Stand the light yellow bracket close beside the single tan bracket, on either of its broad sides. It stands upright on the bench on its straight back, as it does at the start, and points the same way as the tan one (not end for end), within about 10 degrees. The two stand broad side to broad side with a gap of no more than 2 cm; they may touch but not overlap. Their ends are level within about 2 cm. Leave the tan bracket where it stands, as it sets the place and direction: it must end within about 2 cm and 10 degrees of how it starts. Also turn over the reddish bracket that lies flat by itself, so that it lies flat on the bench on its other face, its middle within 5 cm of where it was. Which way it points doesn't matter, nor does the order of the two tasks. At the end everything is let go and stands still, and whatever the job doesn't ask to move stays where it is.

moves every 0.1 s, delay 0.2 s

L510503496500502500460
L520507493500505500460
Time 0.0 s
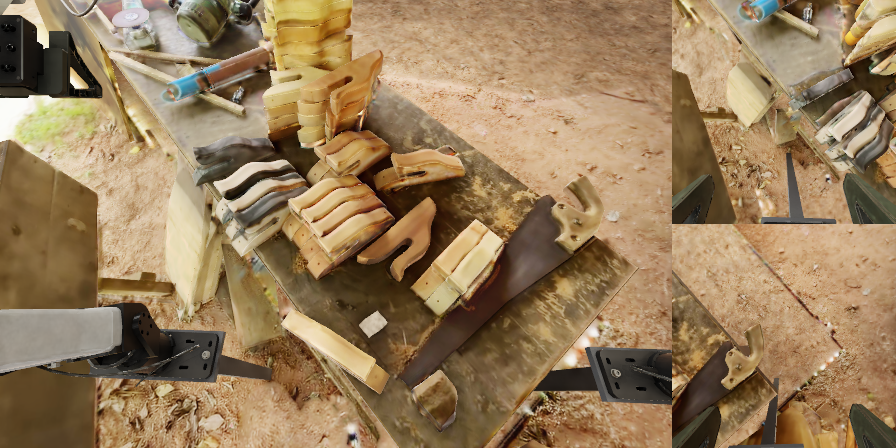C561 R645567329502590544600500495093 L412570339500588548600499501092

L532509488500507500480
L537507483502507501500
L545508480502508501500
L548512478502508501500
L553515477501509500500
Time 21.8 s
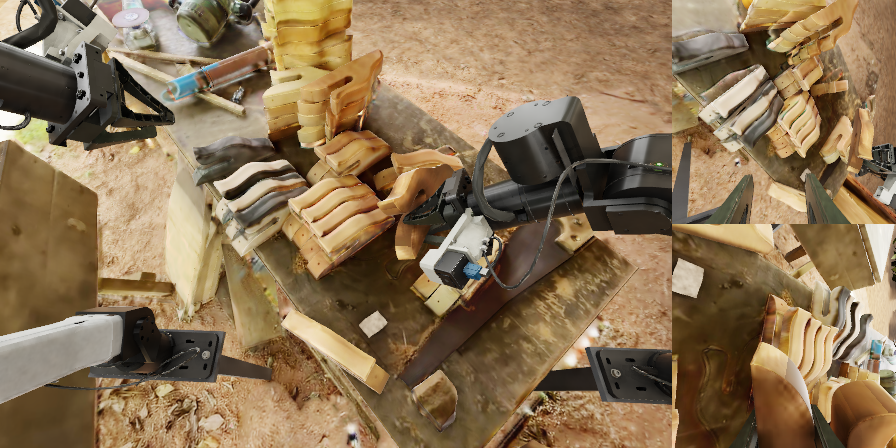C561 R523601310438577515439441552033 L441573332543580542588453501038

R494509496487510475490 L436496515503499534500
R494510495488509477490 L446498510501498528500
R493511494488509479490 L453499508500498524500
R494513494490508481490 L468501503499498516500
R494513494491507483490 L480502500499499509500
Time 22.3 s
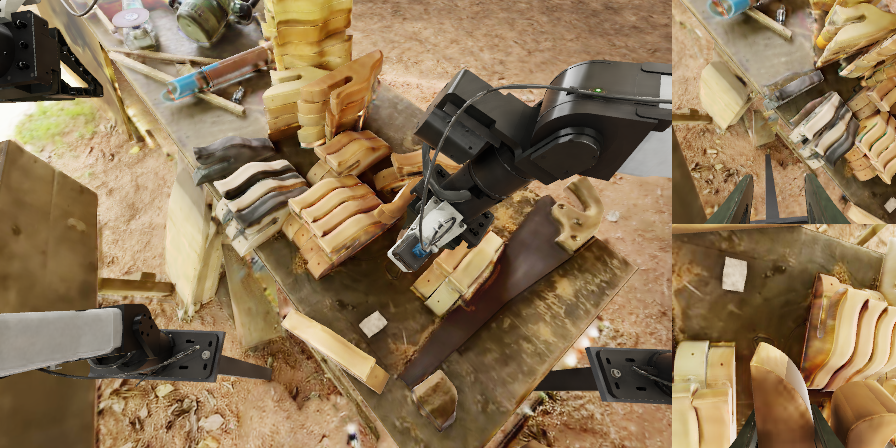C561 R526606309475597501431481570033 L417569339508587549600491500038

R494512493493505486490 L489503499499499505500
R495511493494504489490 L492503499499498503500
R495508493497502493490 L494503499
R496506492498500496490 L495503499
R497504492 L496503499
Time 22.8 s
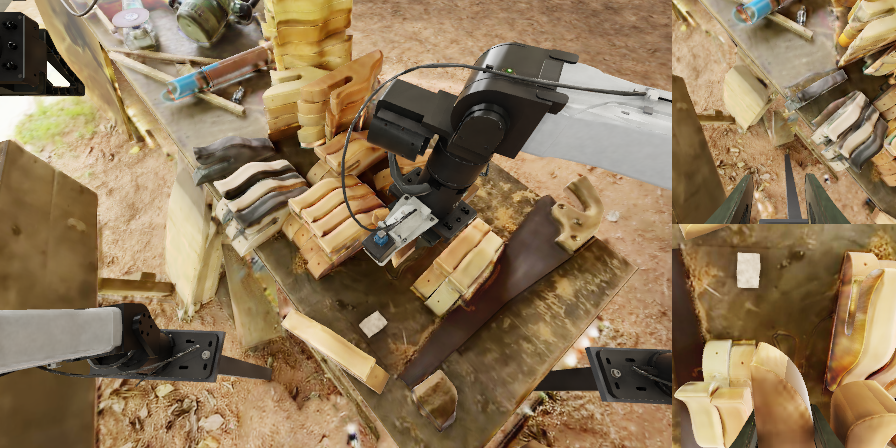C561 R525610309492599492436501577033 L413569340502587549600498500038

R498504492 L496503499
R499504491499498498490 L496503499
R499505491499498498490 L497503499
R499505491499498497490 L497503499
R500505490499498497490 L497503499
R499505491499498497490 L497503499
R499505491499498497490 L497503499
R498505491499498498490 L497503499
R498506491499498498490 L497503499
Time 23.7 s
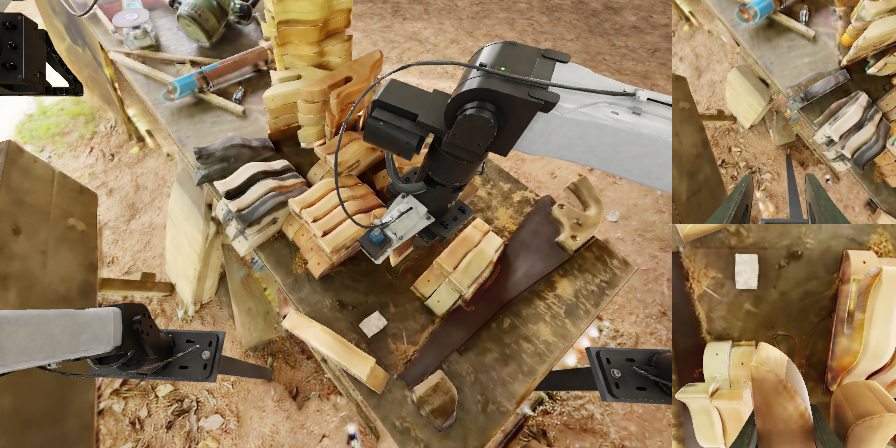C561 R525610310492599492437501577033 L413569340501587549600499500038

R499506491499498497490 L497503499
R500506491499498497490 L498503499
R499506491499498497490 L499503499
R499506491499498497490 L499503499
R499506491499498497490 L499503499
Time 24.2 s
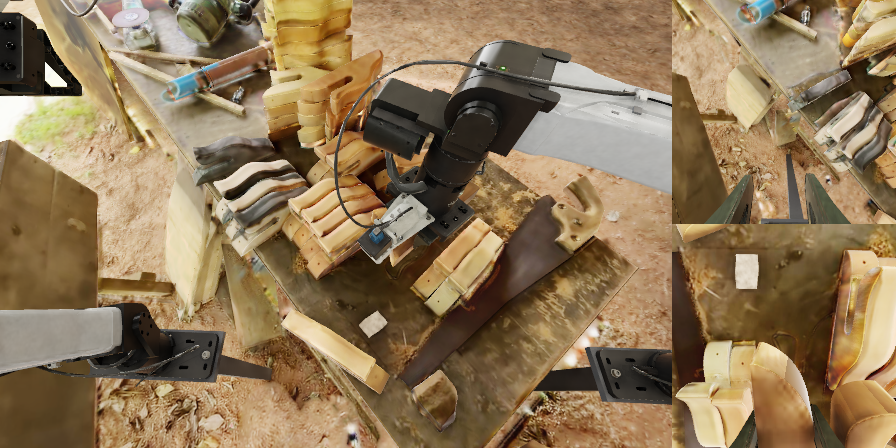C561 R525610310492599492437501578033 L412569340500587549600499501038

R498506491499498498490 L499503499
R498506491499498498490 L499503499
R499506491499498497490 L499503499
R500506491499498497490 L500503499
R499506491499497497490 L500503500
R499506491499497497490 L500503500
R499506491499498498490 L501503499
R499506491499497498490 L500503499
R500506491499497497490 L500503499
R500516491499497496490 L500503499
R499526491499497495490 L501503499
R499537491498497494490 L501503499
R501543490498496494490 L501503499
R502546490498496494490 L501503499
R504545489498497494490 L501503500
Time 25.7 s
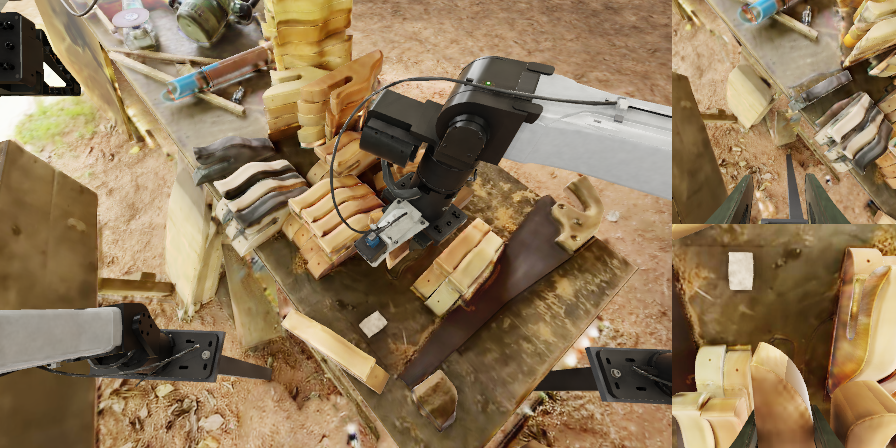C561 R523616310492599492437501578033 L412569340500587549600499501038

R504541489498497495490 L501502500
R504536489498497495490 L501502500
R505528489498497495490
R504526489499497495490
R504525489499497496490
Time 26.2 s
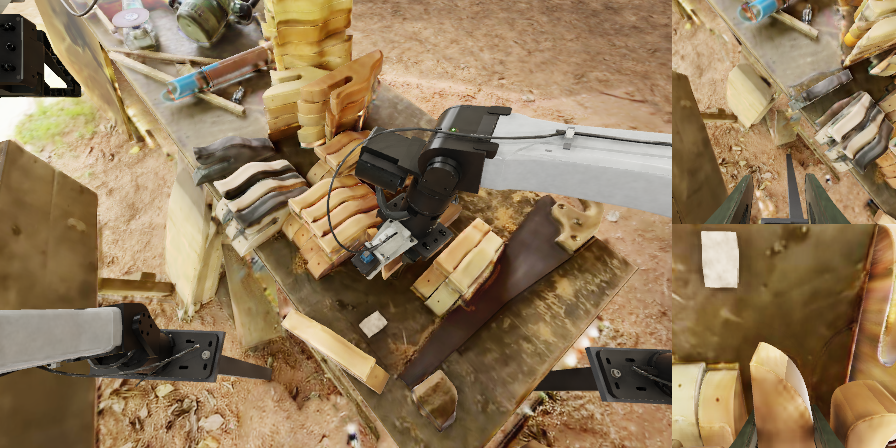C561 R524628310494599491437503578033 L412570340500587549600499501038

R504524489499497496490
R505522489498497495490
R504520489499497495490
R504521489499497496490
R504523489499497496490
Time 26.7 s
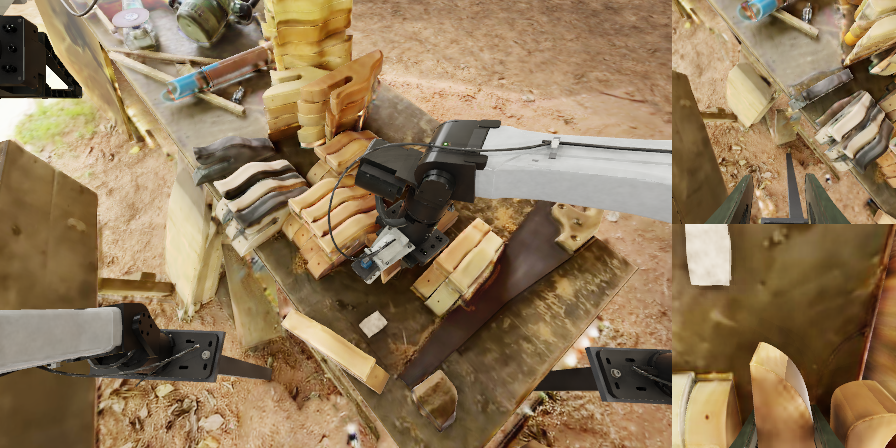C561 R523632310494599491437503578033 L412570340500588548600499501038

R505522489498497495490
R505517489498497495490
R504515489499496496490
R504513489499497496490
R504513489499497496490
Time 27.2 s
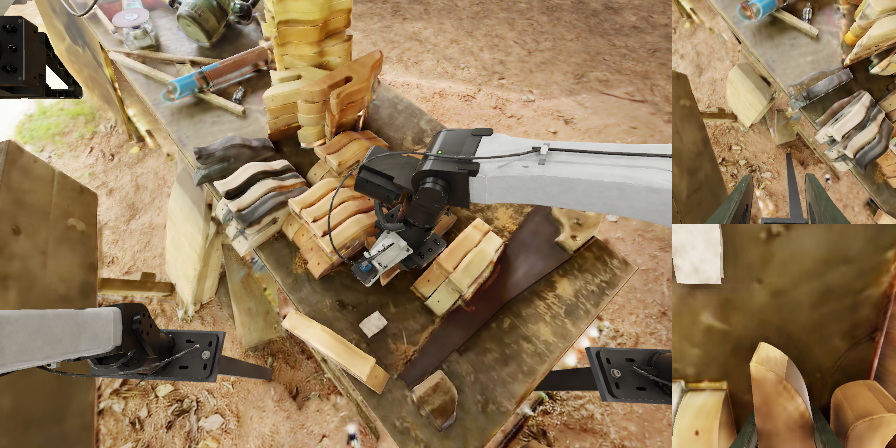C561 R524635310494599491437503578033 L412570340500588548600499501038

R504512489499497496490
R504512489499497496490
R504512489499497496490
R504512489499497496490
R503510491499497497490
R503507495499498498490
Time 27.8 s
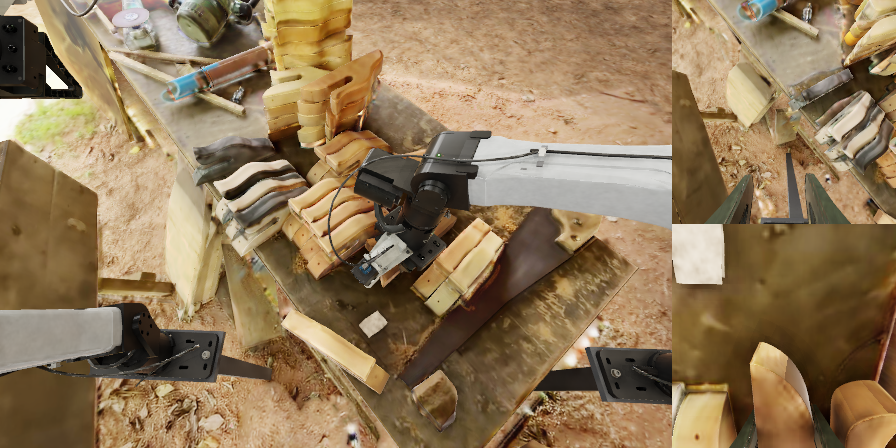C561 R524636308495599491436504577033 L412570340500588548600499501038

R502505498
R502505498
R502505498
R502505498
R502505498
R502505498
R502505498
R502505498
R502504497
R502504498
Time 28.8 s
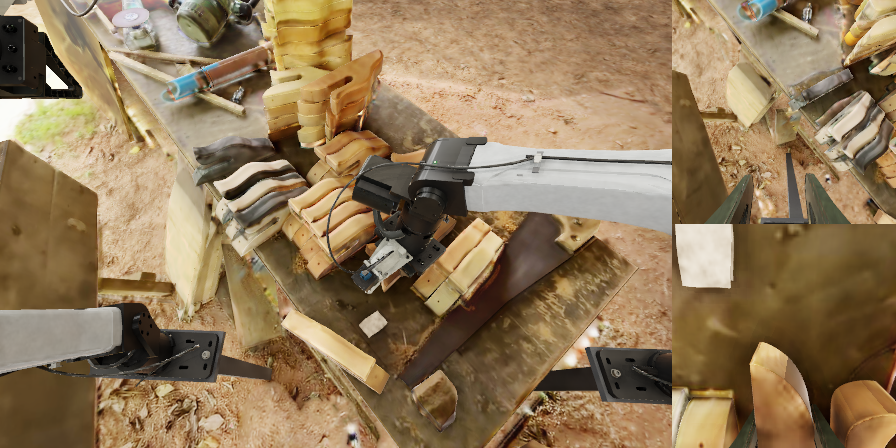C561 R524637308496600491435504576033 L412570340500588548600499501038

R502504498499500499514
R502504498499500499511
R502504498499500499509
R499499499
R498495500
R498495500
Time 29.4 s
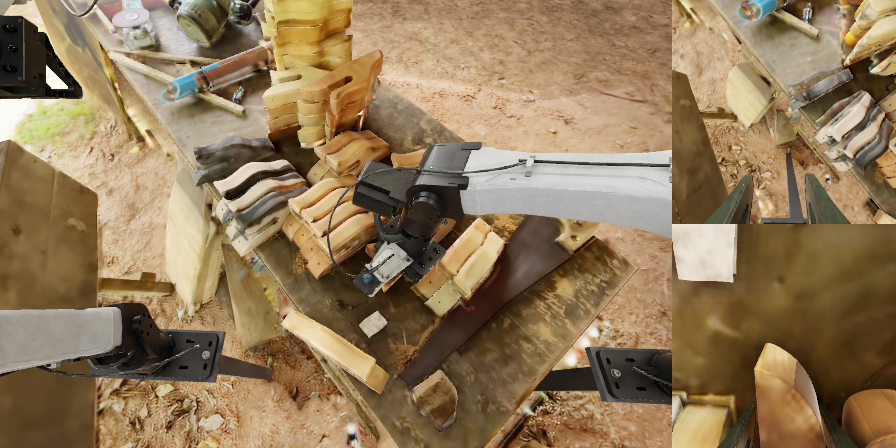C561 R525639307499600490435506575043 L412570340500588548600499501038

R496488498
R495480497
R491468496
R487456495501501503500
R483445495502501506500
R482439495503502509500
R477435490505510511500
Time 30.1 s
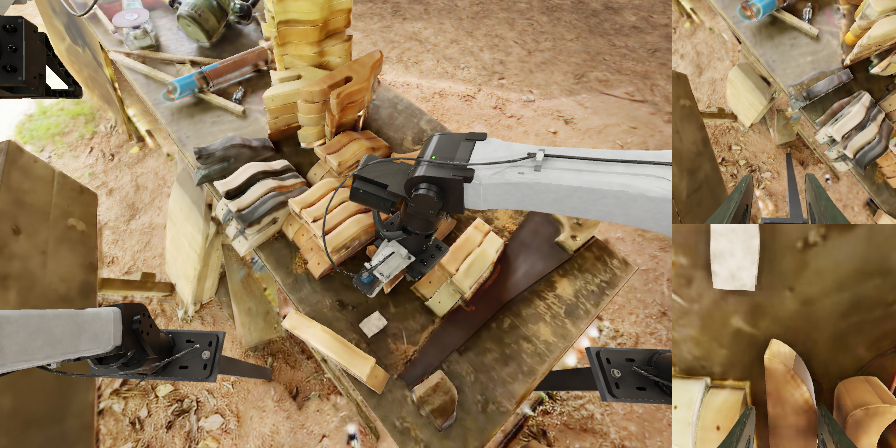C561 R524631305501599489433508574043 L412570340500588548600499501038

R473430484505519513500
R468442476505532512500
R467454473505543511500
R470465471503551511500
R467467474503556513500
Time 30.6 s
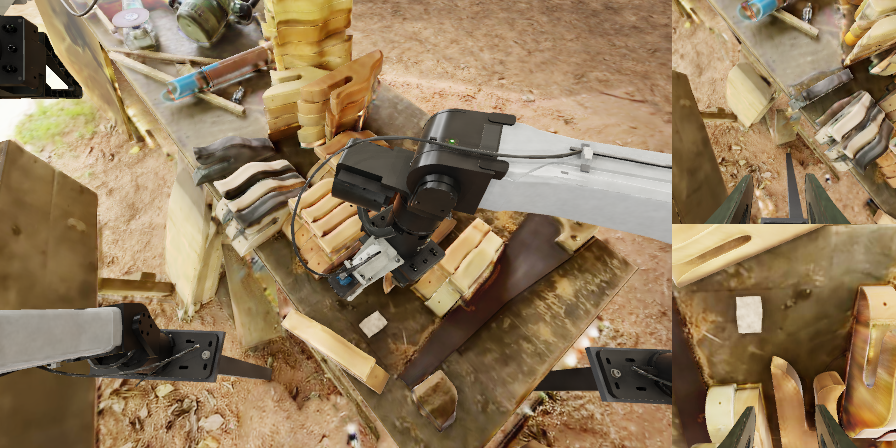C561 R515618296493600494448502585043 L412570340500588548600499501038

R470467474500558514523
R472467475498558516523
R471467477497556518511
R474468479496553518500
R478471483495547517500
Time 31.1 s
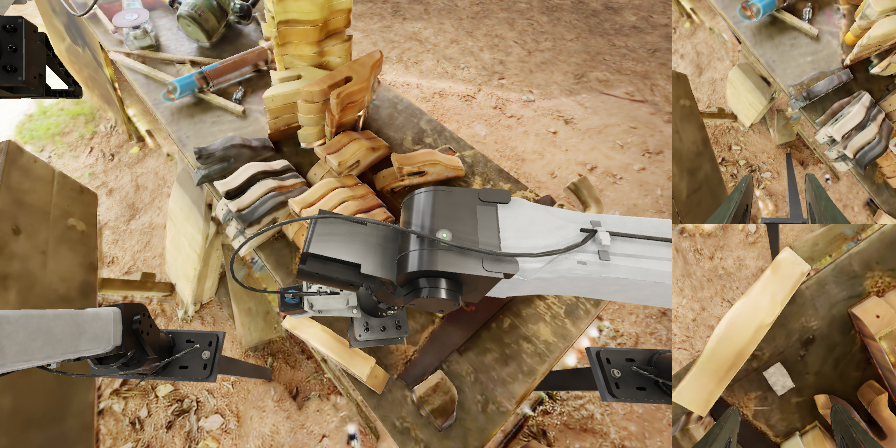C561 R504616280482598503505498600066 L412570340500588548600499501038

R478474486495543516500
R483483492497534512500
R485493497498527509500
R489495502499519507500
R492492505500513505500
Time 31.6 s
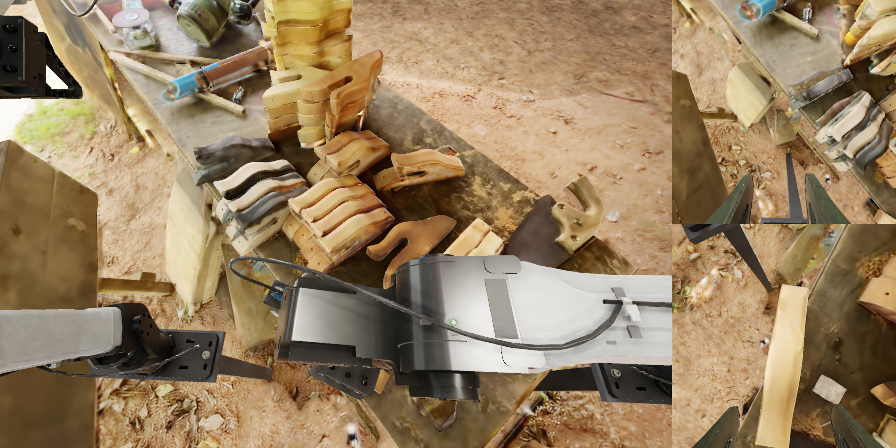C561 R498615271474596508546505589066 L412570340500588548600499501038

R495486506501509505500
R495484505502506505500
R495483505502505505500
R495483505502505505500
R495483504502505505500
